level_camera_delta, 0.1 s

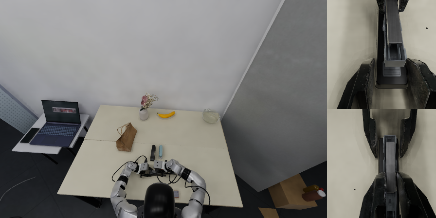R -15 1005 342, -59 81 3, 5 0 100, 9. L -58 1048 344, 86 50 -6, -6 -1 -100, 32. Camera 1057, 2 74 68, 100 -2 0

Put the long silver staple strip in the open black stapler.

R501503499500501500491 L500500500500500500468
